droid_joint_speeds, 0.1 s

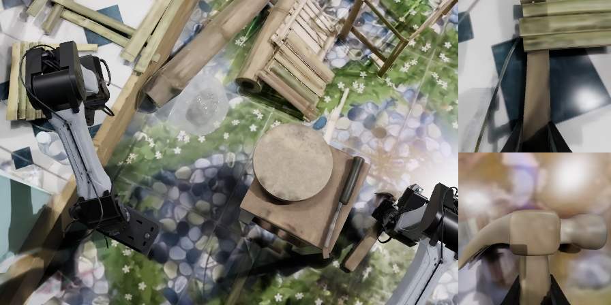R joints -5 165 65 30 2 9, 373 -346 16, 34 -7 -94, -24 -97 -2, 27. L joints 39 140 59 0 -39 -74, 203 613 158, -31 56 -77, 89 45 -3, 27. Camera 33 27 1363, 21 10 -97, 44 -90 0

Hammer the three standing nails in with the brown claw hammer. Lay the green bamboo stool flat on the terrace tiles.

[-0.01, -0.01, -0.02, 0.04, -0.02, -0.01, 1.00, 0.02, -0.02, 0.00, -0.01, 0.03, 0.01, 1.00]
